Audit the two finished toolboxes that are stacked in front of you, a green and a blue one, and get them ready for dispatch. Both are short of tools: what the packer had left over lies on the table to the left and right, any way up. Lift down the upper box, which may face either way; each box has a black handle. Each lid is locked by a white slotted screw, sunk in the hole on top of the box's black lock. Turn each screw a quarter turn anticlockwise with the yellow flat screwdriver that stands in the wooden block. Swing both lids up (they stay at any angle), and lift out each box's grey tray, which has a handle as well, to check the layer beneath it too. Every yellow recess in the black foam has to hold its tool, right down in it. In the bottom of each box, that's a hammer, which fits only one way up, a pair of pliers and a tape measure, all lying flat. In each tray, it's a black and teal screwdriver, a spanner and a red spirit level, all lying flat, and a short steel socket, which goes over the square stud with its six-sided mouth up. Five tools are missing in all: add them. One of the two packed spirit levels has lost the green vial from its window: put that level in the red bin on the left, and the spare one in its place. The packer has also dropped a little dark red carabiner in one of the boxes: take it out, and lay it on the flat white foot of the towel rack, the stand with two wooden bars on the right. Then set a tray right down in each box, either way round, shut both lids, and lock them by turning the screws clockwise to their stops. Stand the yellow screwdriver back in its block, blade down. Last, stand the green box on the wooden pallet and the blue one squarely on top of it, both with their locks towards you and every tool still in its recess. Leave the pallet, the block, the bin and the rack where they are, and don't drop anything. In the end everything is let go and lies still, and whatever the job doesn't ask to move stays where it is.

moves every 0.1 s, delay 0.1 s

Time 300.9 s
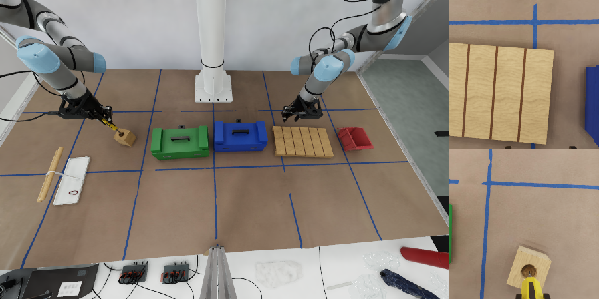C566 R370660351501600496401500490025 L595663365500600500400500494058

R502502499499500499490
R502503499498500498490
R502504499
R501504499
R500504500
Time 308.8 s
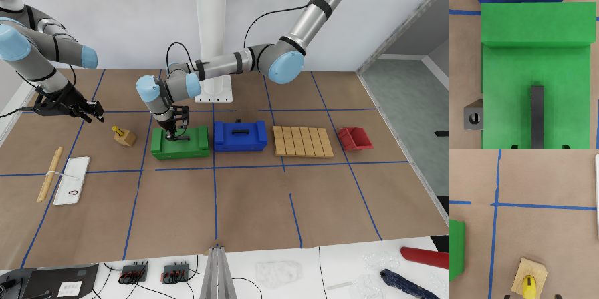C566 R371644342502600495401502489048 L447670342501600500510500401046

hold
L507506501
L514513501
L517519502
L518525502
L514526502
L510527501
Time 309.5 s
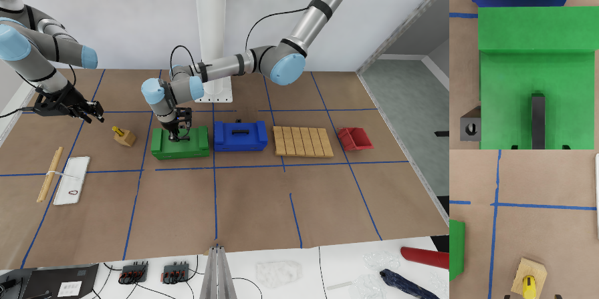C566 R371645342502600495401502489048 L450674343501600500510500401046

L506521501
L505516500
L504510500
L503506500
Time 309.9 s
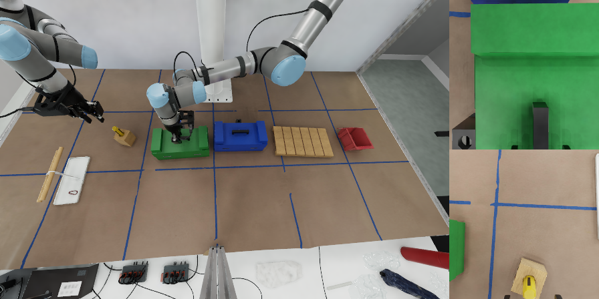C566 R371645342502600495401502489048 L451678343500600500510500401046

L502504500
L502502500
hold
hold
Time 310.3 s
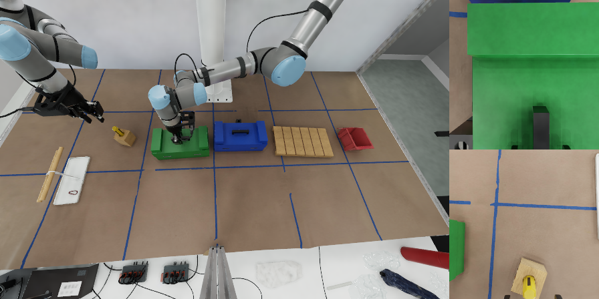C566 R371645342502600495401502489048 L452680343501600500510500401046

hold
L499498500
L499498500
L499498500
L499498500
L499498500
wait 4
L499500499500499500460
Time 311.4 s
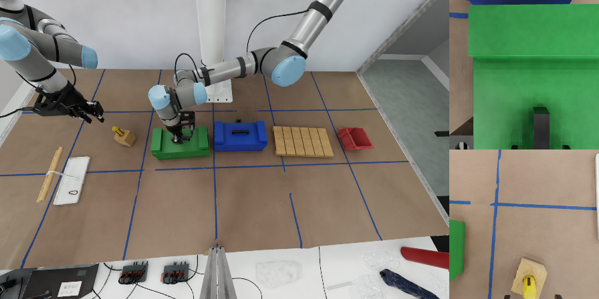C566 R371645342502600495401502489048 L452680343501600500510500401046

L499500499500499500460
L500500499500499500460
hold
L501501500500500500463
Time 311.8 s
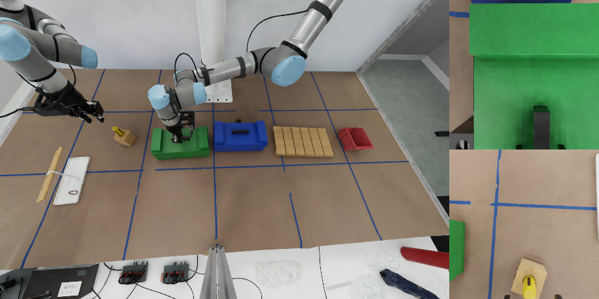C566 R371645342502600495401502489048 L452680343501600500511500401030

L501500500500500500477
L501500500500500500485
L501500500500500500485
L500500500500500500485
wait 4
L500494500
L500488500
L500478500
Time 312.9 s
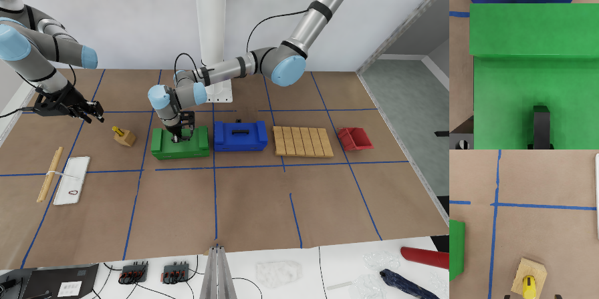C566 R371645342502600495401502489048 L452680343501600500511500401015

L499469499
L498460499
L498454499
L497449499
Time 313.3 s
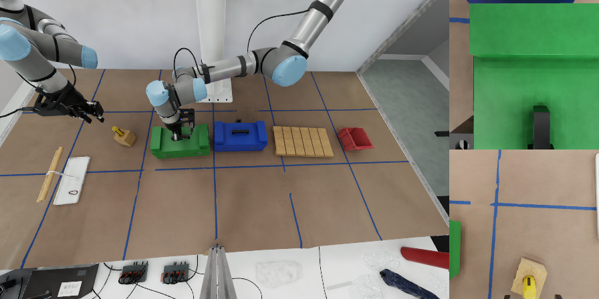C566 R371645342502600495401502489048 L453674343501600500511500401015

L496444500
L495440500
L495437500
L497435500
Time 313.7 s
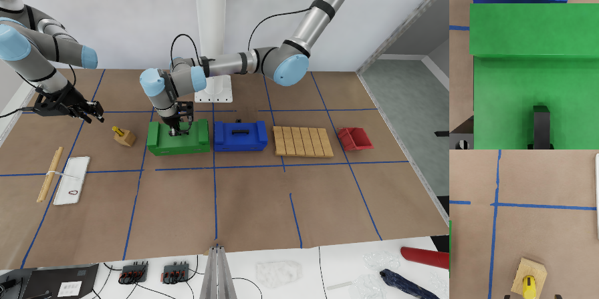C566 R371645342502600495401502489048 L453661343501600500512500401015

L498433500
L509441501
L521449502499502501490
L545462503
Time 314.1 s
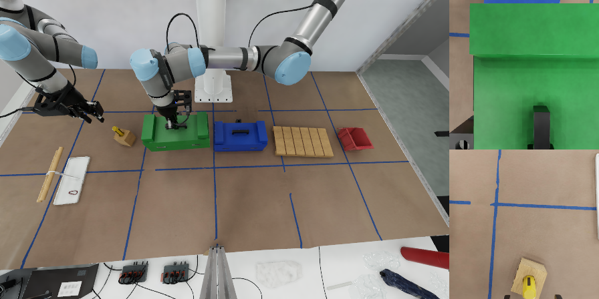C566 R371645342502600495401502489048 L454648343501600500511500401015

L566474505
L584485506
L594490507500502501490
L600493508
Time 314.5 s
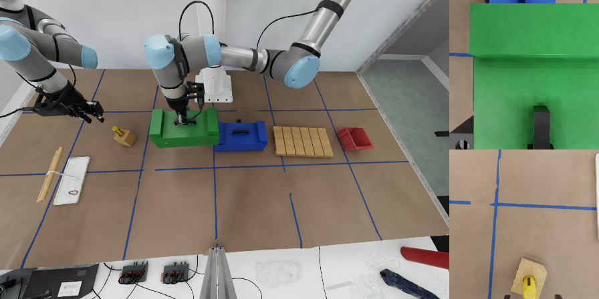C566 R371645342502600495401502489048 L468642344501600500510500401015

L603495508500502501490
L604496508500502500490
L604497508
L605497508500503500490
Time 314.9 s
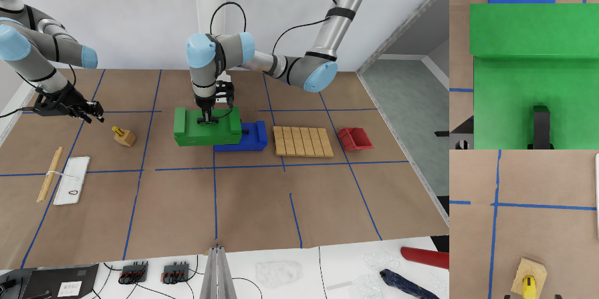C566 R371645342502600495401502489048 L493641346501600500509500400015

L605497508
L605497508
L604497509
L604497509500502501490
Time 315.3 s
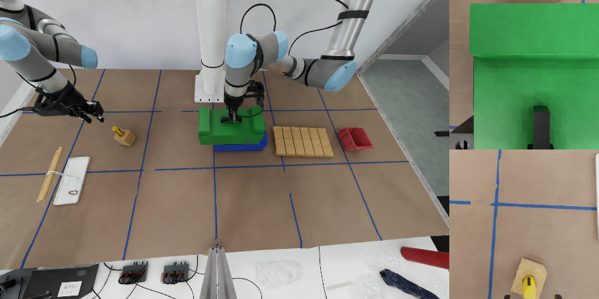C566 R371645342502600495401502489048 L518641348501600500507500400015

L604497509
L604497508500502500490
L604497508499503500490
L604497508
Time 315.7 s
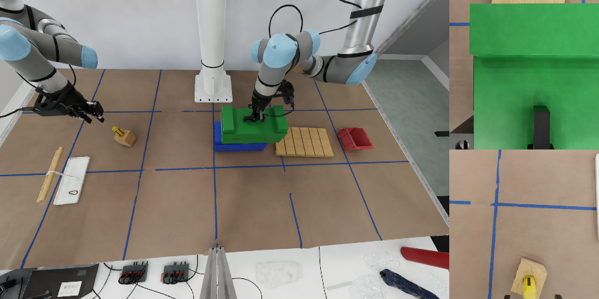C566 R371645342502600495401502489048 L544641350501600500506500400015

L604498508
L604498508500502501490
L604498508500502501490
L604499508
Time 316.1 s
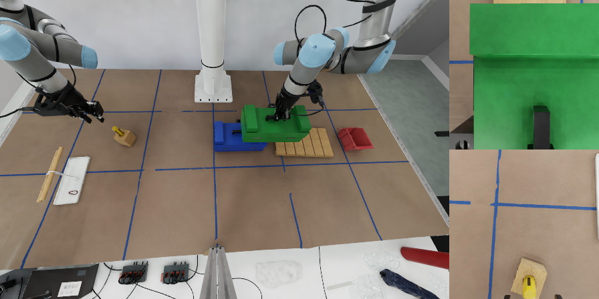C566 R371645342502600495401502489048 L570641352501600500504500400015

L603501508500503501490
L602508508
L602514508
L599526508499503500490
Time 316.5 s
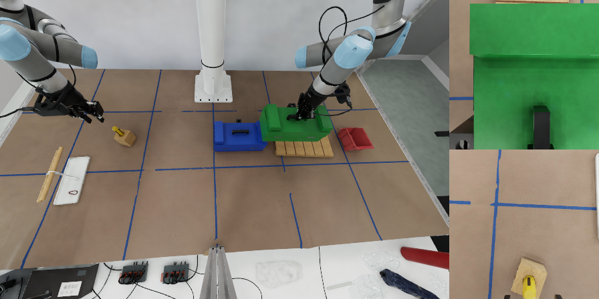C566 R371645342502600495401502489048 L595641354501600500503500400015

L596535508
L587548507
L577557506
L557564505500502500490
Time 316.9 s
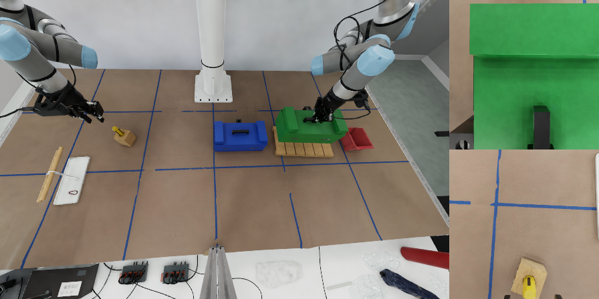C566 R371645342502600495401502489048 L618649356501600500501500400015

L539568504
L523558503
L511548502
L505535501
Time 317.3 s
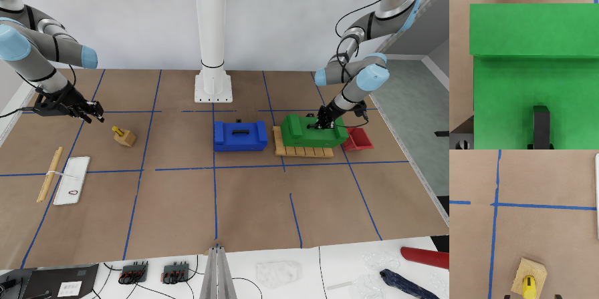C566 R371645342502600495401502489048 L629664357501600500500500400015

L502526500
L500517500
L500511500
L499506499
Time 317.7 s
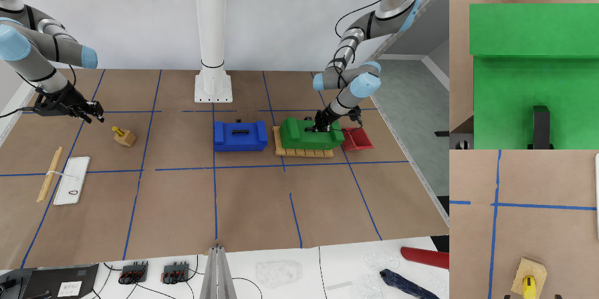C566 R371645342502600495401502489048 L630671358501600500499500400015

L499503499
L499502499
hold
hold
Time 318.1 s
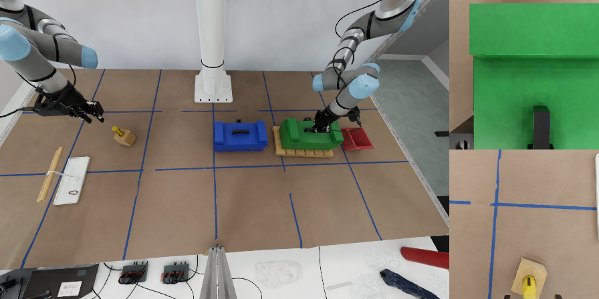C566 R371645342502600495401502489048 L630672357501600500499500400015

hold
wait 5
L500499500500500500525
L500499500500500500525
L500500500500500500525
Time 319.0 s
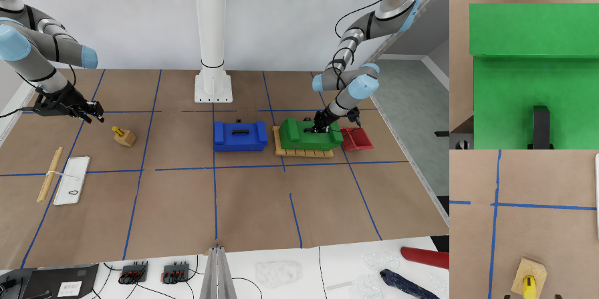C566 R371645342502600495401502489048 L630672357501600500499500400015

L500500500500500500525
L500500501500500500521
L501500501500500500507
hold
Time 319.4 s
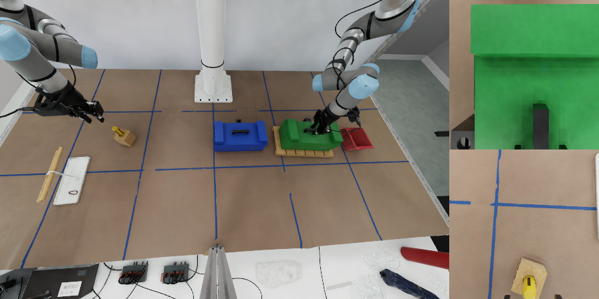C566 R371645342502600495401502489048 L630672357501600500499500400040

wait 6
L500487500
L500474500
L492469500
L485468500
L461477500
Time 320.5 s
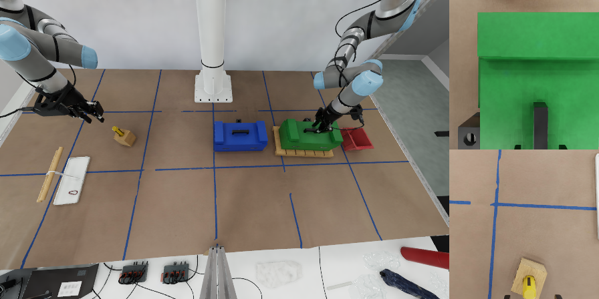C566 R371645342502600495401502489048 L630668358501600500499500400040

L440486499500499500500
L418494500
L403499500500498500500
L394501500
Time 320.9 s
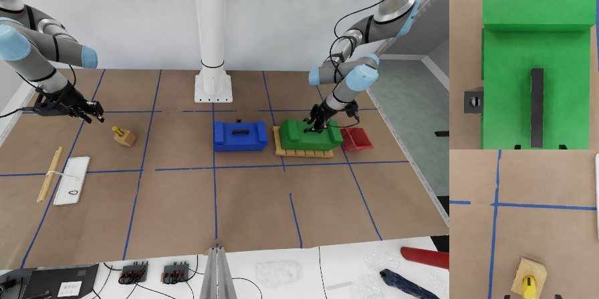C566 R371645342502600495401502489048 L617663357501600500499500400040

L389503500500498500500
L386503501500498500500
L385504501500497500500
L384504501
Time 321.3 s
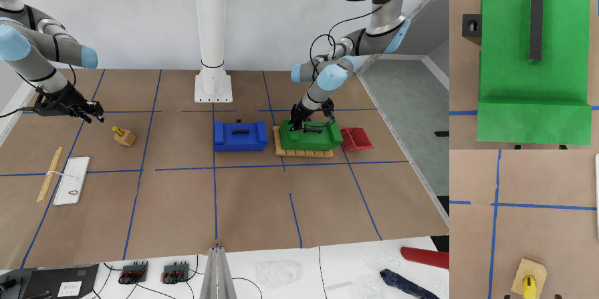C566 R371645342502600495401502489048 L591664356501600499501499400040

L384504501
L384505501500498500500
L384504501500498500500
L387504501
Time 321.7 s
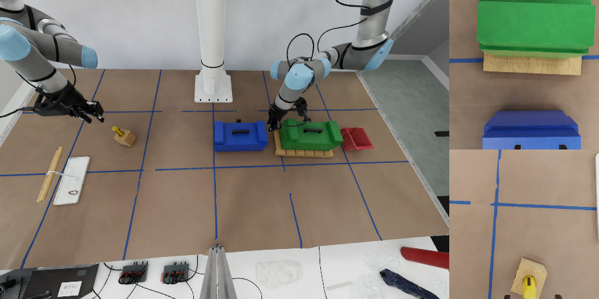C566 R371645342502600495401502489048 L564665356500600499503499400040

L389504501501498500500
L407506501
L423508501
L448512502
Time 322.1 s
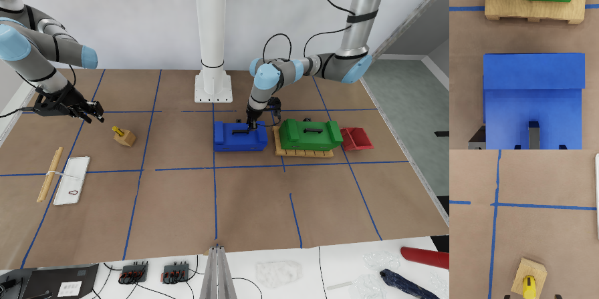C566 R371645342502600495401502489048 L538666356500600500504500400040

L468516502
L483513501
L491510501
L495506501
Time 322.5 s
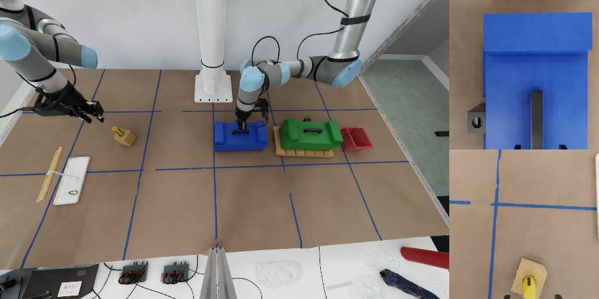C566 R371645342502600495401502489048 L528669356500600500505500400040

L497504501
L498502501
L498501500
L499501500
